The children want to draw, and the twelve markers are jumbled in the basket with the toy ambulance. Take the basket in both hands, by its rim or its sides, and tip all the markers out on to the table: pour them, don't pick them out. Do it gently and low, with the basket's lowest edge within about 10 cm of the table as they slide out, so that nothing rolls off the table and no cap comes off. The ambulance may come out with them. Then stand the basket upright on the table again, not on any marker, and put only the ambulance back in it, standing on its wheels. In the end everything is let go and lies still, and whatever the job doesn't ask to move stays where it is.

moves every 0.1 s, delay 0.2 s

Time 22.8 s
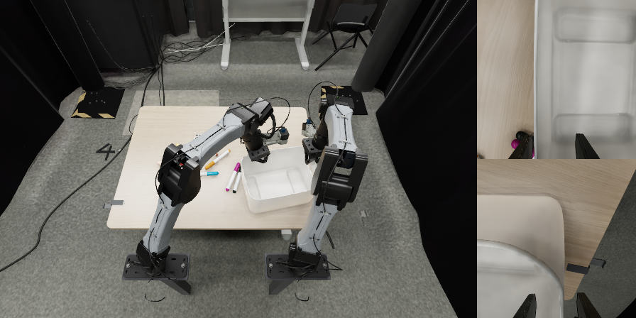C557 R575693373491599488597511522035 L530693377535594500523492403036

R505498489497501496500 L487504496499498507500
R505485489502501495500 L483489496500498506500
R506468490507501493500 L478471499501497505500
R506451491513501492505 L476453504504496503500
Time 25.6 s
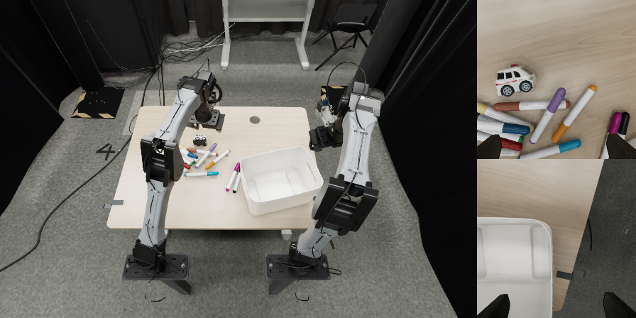C557 R578668374491596526597503525079 L479694411510598514598492484086

R507507491496503497500 L474523509498486510500
R507507491496503497500 L475521508498488510500
R506506491496503497500 L477519508499489510500
R506506491496503497500 L477518507499490510500
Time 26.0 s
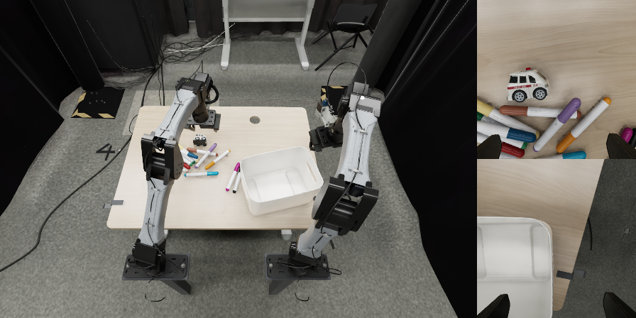C557 R578668374490596526597503525079 L476698413508599513600493494086

R507506491496503497500 L476518507499490510500
R507506491496503497500 L476519507498490510500
R506506491496503497500 L477518506498490510500
R506506491496503497500 L479517504498492510500
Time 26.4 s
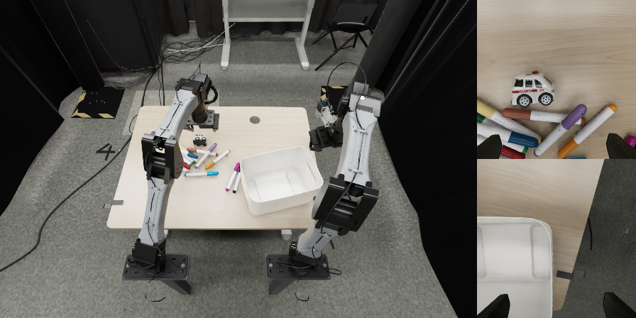C557 R578668374490596526597503525079 L474699415507599514600494498086

R507506491496503497500 L480515501498493509500
R507506491496503497500 L481513500498494509500
R506506491496503497500 L481513500498494509500
R506506491496503497500 L481513500498494509500
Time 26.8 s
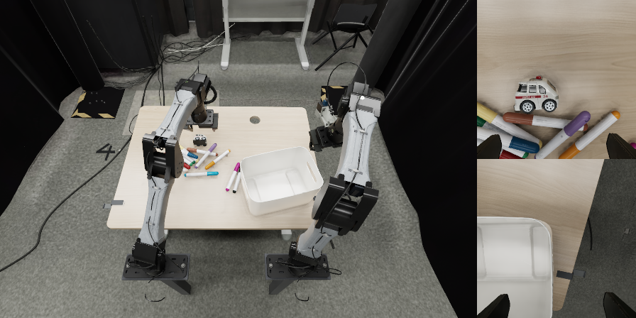C557 R578668374490596526597503525079 L474700416506599514600494500086

R506506491496503497500 L481513500498494509500
R506506491496503497500 L481513500498494509500
R506506491496503497500 L481513500498494509500
R506505492497503497500 L483513499498495509500
R505502494498502498500 L487513498498496507500
R503500496 L492511498498498505500
R502499498 L494507499498499504500
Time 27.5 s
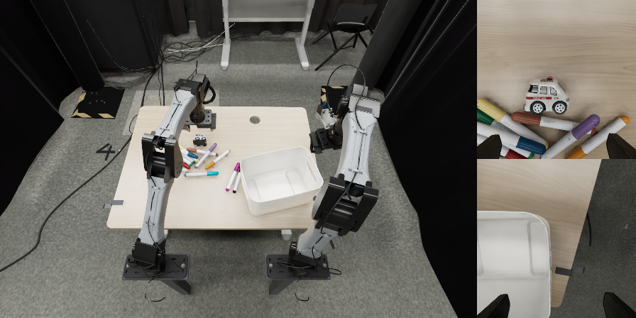C557 R579670372493597523597502524079 L470702416501599514600498504086

R501499498 L495505499499499504500
R501499498 L495504500499499503500
R501499498 L496501500500499503500
R501499498 L496501500
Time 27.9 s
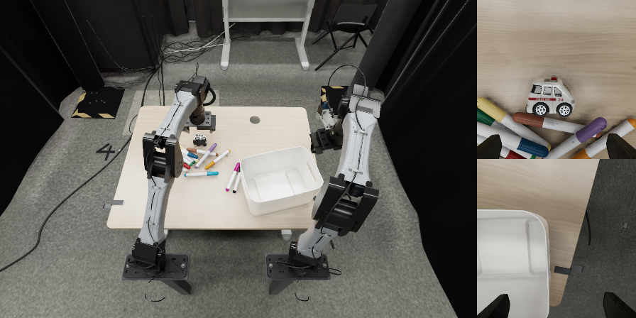C557 R579670372493597523597501524079 L470703415500599512600499504086

R501499498 L496501500
R501499498 L496501500
L496501500
L496501500
L496501500
L496501500
L496501500
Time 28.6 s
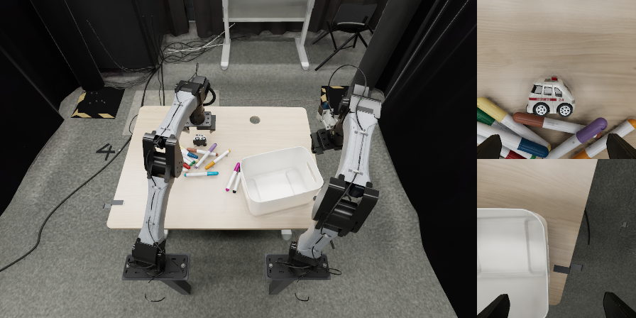C557 R580670372494597523597501523079 L470703415500599513600499504086

L496501500
L496512501500499501500
L496524503500499498500
L495532501499498496500
L496527499499498494500
L499521500500498493500
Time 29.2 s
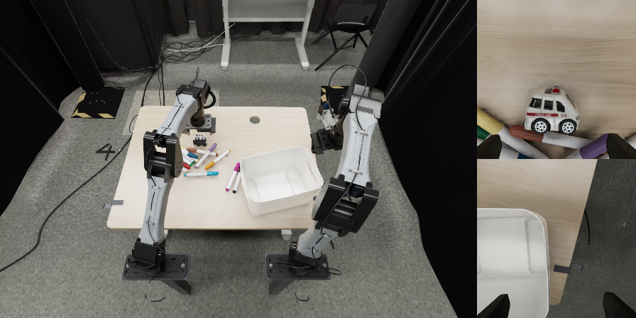C557 R580670372494597523597501523079 L468712417499599513600500506086

L502518501501499492500
L504508500501500493500
L504499497500500495500
L504492498501500497460
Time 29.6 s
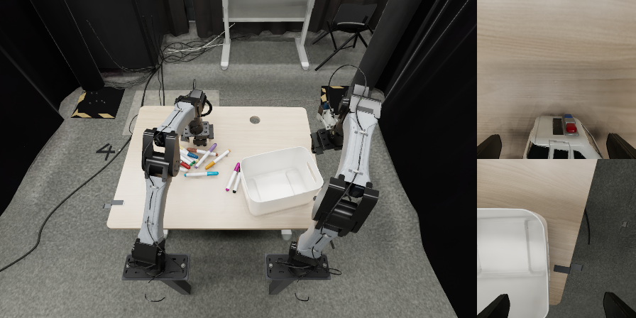C557 R580670372494597523597501523079 L467722418504599512600495508086

L504491499501501497460
L503491499501501498460
L503491499502501498460
L503491499502501498460
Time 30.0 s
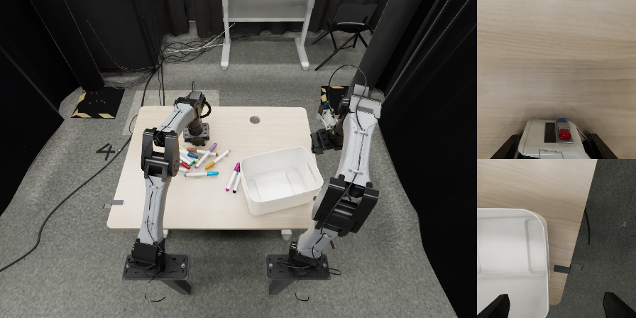C557 R580670372494597523597501523079 L467723418505599512599494509056

L503491499501501498460
R493500501500498501500 L503483498
R487499502501496503500 L504475497
R476498503501492506493 L505463496504502499490
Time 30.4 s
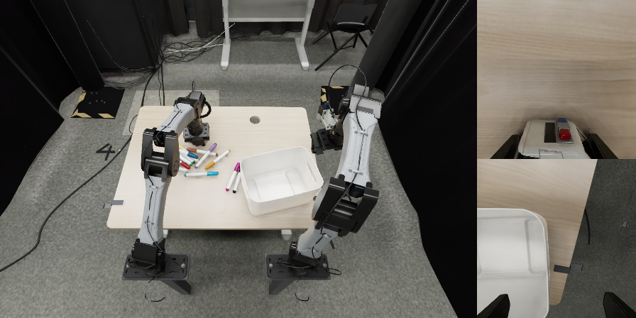C557 R580670372494597523597501523079 L467723418505599512599494509056

R466497505502489509493 L507451499508503498490
R458496507503486511500 L510444495514507499490
R456495508504484512500 L512441490520510499490
R455495507504483512500 L515447483523514501490
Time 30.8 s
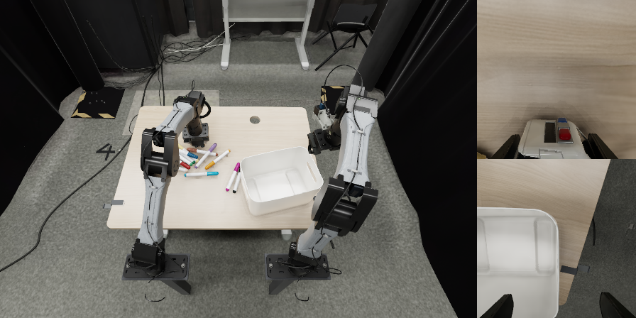C557 R573670372487597521596507529073 L467718415505599512599494509056

R454495507504483512500 L518457476523517503490
R454495507504483512500 L518465472521518505490
R454495506504483513500 L516469471521518506490
R455495506503483513500 L514469473522517506490
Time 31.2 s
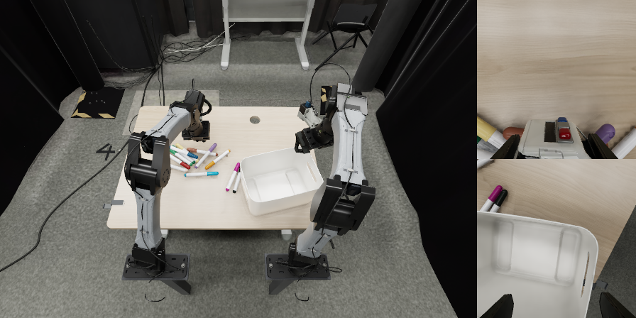C557 R561669373475594521589515542073 L471707411508593536600493495056

R455496507503483513500 L514467474522517506490
R454497508503483513500 L514467473522517506490
R454497509503483513500 L514468473523517506490
R455498510503483514500 L514470473523517507490
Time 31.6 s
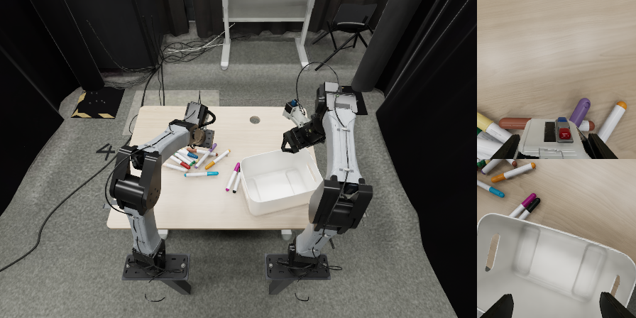C557 R549667373462591518581523555073 L475701404511583555598500480056

R455497512503483514500 L514471473522517507490
R455496513504483514500 L514472473522517507490
R455494514504483514500 L514472473523516507490
R455492513505484514500 L515473472523516507490
